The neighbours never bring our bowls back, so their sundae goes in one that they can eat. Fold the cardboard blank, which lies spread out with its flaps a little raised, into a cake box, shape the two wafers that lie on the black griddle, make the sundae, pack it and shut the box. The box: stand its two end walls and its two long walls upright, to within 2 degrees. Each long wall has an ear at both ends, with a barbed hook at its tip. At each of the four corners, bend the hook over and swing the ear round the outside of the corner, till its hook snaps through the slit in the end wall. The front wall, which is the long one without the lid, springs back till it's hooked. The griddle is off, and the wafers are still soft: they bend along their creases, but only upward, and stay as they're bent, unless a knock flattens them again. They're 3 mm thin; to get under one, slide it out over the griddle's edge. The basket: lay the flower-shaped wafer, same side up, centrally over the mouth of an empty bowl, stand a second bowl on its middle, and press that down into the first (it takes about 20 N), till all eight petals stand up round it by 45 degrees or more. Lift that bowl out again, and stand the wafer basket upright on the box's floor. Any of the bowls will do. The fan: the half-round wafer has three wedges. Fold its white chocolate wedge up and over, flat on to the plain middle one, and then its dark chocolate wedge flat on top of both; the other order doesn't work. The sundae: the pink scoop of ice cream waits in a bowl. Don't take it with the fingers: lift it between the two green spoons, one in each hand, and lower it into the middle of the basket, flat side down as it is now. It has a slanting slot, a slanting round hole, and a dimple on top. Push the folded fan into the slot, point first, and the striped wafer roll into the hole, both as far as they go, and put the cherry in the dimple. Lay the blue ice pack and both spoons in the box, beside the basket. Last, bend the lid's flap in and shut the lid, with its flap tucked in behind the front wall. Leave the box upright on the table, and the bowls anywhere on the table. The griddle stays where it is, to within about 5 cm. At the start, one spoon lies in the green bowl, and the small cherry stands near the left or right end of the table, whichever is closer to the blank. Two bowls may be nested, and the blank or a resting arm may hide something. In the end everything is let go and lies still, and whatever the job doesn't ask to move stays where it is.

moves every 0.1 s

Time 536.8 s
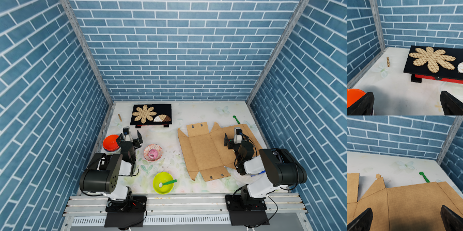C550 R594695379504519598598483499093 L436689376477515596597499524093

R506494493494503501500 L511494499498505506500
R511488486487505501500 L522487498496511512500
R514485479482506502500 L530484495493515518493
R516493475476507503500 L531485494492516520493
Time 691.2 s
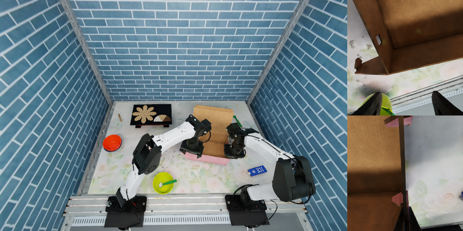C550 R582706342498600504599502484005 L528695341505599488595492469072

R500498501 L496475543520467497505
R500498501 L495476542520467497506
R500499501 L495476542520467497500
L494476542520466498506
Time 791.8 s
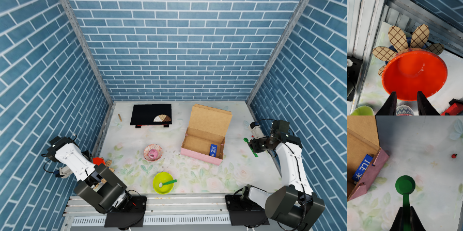C550 R605680349485587546596502528010 L399686318501600508454493588030

L494499507494498501500
L495499506494498501500
L495499506493498501500
L495498504494498501500
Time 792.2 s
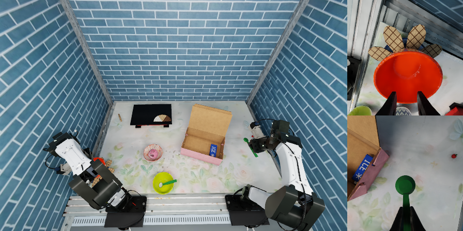C550 R605680349485587546596502528010 L397687321502600504453498588030

L496497501496498501500
L498496498497499501500
L499496497497499501500
L499496498
L499496497
L499496498
L499496498
L499496498
L499496498
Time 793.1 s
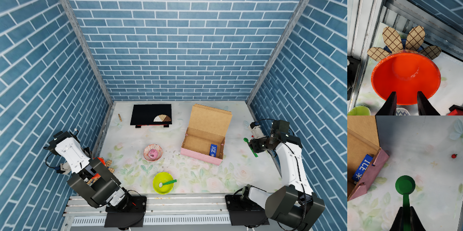C550 R605680349485587546596502528010 L397687322501600502452499588030

L499496498
L500497498
L501498498
L501499498
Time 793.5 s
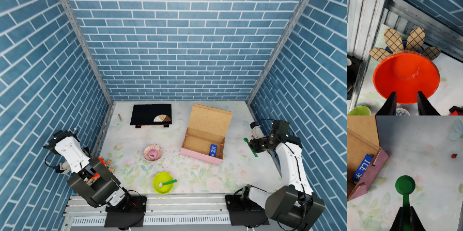C550 R605680349485587546596502528010 L396686322501600500452500588030

hold
hold
hold
L500511500500500500487
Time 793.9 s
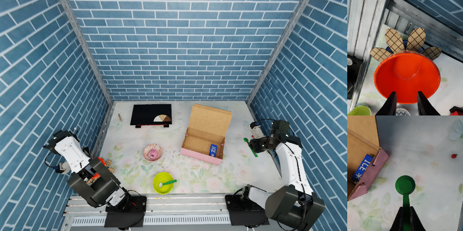C550 R605680349485587546596502528010 L396686321501600500452501588027

L500521500500500500487
L501531501500500500483
L501536501500500500490
L498534503501500502489
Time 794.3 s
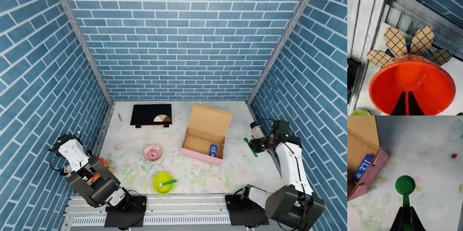C550 R605680349485587546596502528010 L398694321503600498452503588003

L496532504502500502495
L495529504502500502500
L496528504502500502500
L498525502
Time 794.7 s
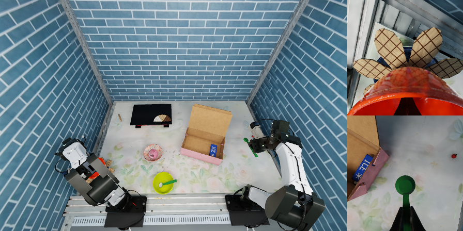C550 R605680349485587546596502528010 L397702321502600498452502588000

L500522501501500501500
L500520500500500500500
L501521499
L503525497499500498500
